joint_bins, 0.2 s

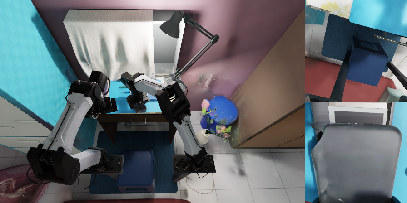R joints 42 127 100 -60 3 17, 332 56 32, 6 0 -100, 42 -91 3, 70. L joints -9 68 65 -77 -5 -24, 208 210 178, 18 6 -98, 26 -97 -1, 94. Camera -151 -13 856, 52 -1 -85, -1 -100 1

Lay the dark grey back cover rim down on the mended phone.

128 130 129 129 128 127 78 128 128 128 128 128 128 253
